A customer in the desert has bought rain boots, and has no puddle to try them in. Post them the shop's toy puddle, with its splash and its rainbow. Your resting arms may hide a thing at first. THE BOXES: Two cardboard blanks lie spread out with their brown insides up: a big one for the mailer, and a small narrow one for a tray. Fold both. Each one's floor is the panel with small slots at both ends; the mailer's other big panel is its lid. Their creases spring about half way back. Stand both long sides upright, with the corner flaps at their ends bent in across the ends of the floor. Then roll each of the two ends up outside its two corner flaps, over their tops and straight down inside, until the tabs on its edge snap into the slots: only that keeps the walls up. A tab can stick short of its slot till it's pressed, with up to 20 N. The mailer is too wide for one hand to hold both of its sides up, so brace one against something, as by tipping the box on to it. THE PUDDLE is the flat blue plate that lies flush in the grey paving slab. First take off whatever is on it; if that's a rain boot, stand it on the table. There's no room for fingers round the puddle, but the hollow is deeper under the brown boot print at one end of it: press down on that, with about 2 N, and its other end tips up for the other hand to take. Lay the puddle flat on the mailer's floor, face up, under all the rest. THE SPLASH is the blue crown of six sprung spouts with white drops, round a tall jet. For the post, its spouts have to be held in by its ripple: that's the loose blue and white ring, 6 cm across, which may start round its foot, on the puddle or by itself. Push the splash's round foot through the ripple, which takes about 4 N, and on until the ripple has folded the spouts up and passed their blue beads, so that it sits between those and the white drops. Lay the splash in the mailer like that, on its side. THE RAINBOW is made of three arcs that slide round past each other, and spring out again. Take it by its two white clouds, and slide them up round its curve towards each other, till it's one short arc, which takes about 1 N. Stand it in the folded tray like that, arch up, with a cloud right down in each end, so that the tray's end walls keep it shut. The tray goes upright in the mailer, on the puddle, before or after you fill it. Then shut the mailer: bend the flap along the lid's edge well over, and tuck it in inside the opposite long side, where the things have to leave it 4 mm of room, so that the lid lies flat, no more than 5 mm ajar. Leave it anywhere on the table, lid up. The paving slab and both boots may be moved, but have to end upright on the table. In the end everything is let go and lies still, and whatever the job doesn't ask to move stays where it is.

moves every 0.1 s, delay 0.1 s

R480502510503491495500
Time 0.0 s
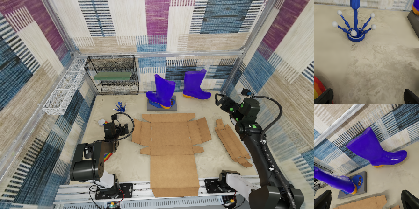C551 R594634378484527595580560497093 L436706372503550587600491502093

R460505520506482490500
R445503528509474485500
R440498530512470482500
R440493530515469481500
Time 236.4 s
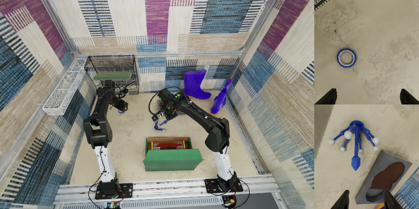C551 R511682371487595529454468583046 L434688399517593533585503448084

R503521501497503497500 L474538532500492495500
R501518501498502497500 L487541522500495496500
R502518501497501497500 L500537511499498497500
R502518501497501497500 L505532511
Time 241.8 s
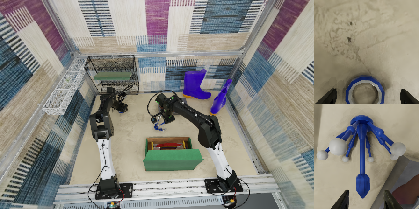C551 R511699374496598519465481592046 L429715413518591537590499457084

R496516499 L499517499
R496513499 L499514498
R497512498497499501500 L499510497
R497511497497499501500 L497506497
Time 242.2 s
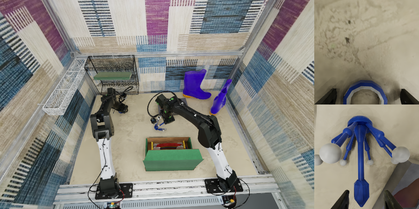C551 R511700374495598520465480592046 L429718414518591537590499457084

R496508496497499501500 L495503496
R496507495497499500500 L494500495
R496506495497499500500 L494499495
R496506496497499500500 L494499495
R497506496497500500500 L495499496
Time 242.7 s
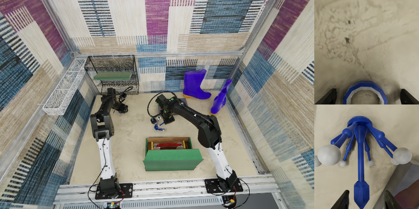C551 R511701374495598520465480592046 L429718414518591537590499457084

R497506496497500500500 L496499496
R497506496497500500500 L496499497
R498506496497499500500 L496499497
R498506497497499500500 L495499497
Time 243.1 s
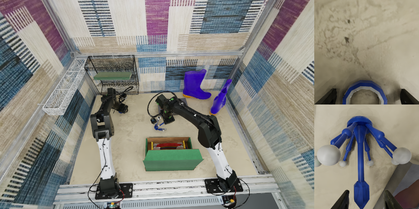C551 R511701374495598519466480592046 L429718414518591536590499457084

R497505497 L496499496
R497505497 L496499497
R497504497 L496499496
R497503498 L495499496
R497503498 L495499496
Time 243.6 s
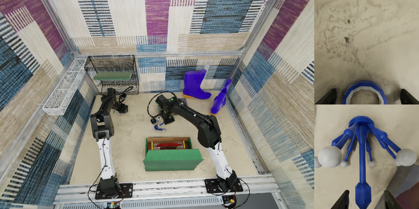C551 R511702374495598519466481592046 L429718414518591536590499457084

R497503498 L496499497
R497503498 L496499496
R497503498 L496499497
R497503498 L496499497
R497502498 L496499496
R498502499 L496499496
R498501499 L495499497
R498501499 L495499496
R498501499 L496499497
R498501499 L496499497
R497501499 L496499497
